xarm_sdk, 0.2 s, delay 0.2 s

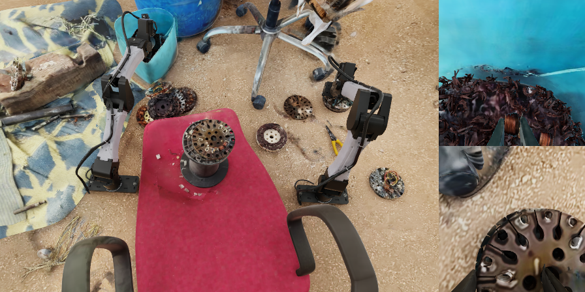R 483 -516 59, 53 -21 -82, -24 -97 9, 59. L 701 362 125, 80 14 -58, 17 -99 0, 14. Camera -294 -22 1043, 43 2 -90, 5 -100 0
right.set_servo_cartesian([483.2, -516.0, 58.6, 174.0, -34.4, -10.8])
right.set_gripper_position(547)
left.set_servo_cartesian([701.2, 361.7, 125.4, -179.6, -54.7, 9.3])
left.set_gripper_position(130)

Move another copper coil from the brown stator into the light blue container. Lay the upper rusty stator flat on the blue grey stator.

right.set_servo_cartesian([482.4, -513.3, 59.7, 174.1, -34.0, -10.9])
right.set_gripper_position(695)
left.set_servo_cartesian([701.2, 361.8, 127.7, -179.7, -54.7, 9.1])
left.set_gripper_position(266)
